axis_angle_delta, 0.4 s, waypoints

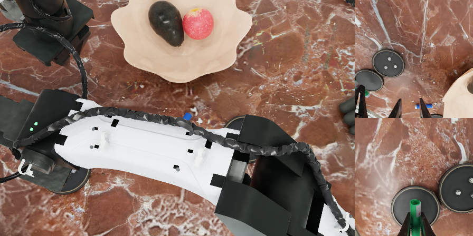R 179 211 47, 9 27 -96, 94 -33 0, 14. L 327 181 128, -2 0 -100, 82 -57 -2, 23. Camera 4 2 718, 35 1 -94, 1 -100 -1

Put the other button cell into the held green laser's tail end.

right position: -0.4 -0.9 -1.0; rotation: -0.96 0.27 -0.05 3.5; gripper: 0.6
left position: 0.2 -0.1 0.1; rotation: -0.33 -0.58 0.75 0.6; gripper: 2.3
